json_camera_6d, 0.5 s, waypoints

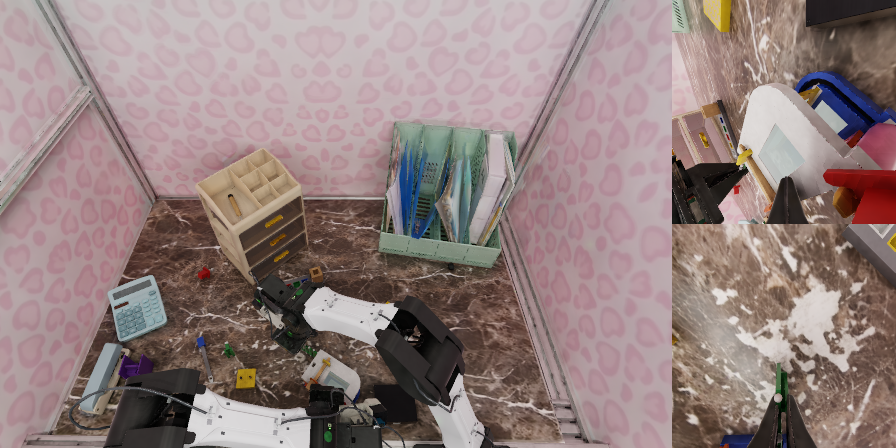R -101 269 890, -17 50 85, 55 -66 51, 9. L -16 356 790, 4 -9 100, -5 99 9, 0. Camera 912, -1 -63 -77
{"right": {"position": [-0.101, 0.269, 0.890], "rotation": [-0.817, -0.554, 0.162, 0.551, -0.663, 0.507], "gripper": 0.009}, "left": {"position": [-0.016, 0.356, 0.790], "rotation": [0.998, 0.049, -0.036, -0.046, 0.995, 0.091], "gripper": 0.000}}

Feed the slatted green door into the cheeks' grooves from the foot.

{"right": {"position": [-0.065, 0.287, 0.878], "rotation": [-0.822, -0.540, 0.181, 0.549, -0.667, 0.504], "gripper": 0.000}, "left": {"position": [-0.029, 0.379, 0.802], "rotation": [0.997, 0.078, 0.004, -0.078, 0.997, 0.001], "gripper": 0.000}}
